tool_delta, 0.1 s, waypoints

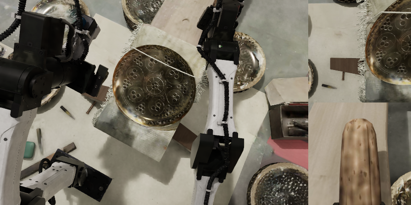R 193 725 453, 13 57 81, 91 26 -33, 35. L -157 571 218, 23 88 42, 88 0 -47, 94. Camera 1039, 0 98 22, 100 0 0

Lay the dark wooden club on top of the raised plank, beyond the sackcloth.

R491492521503504499495 L500500500
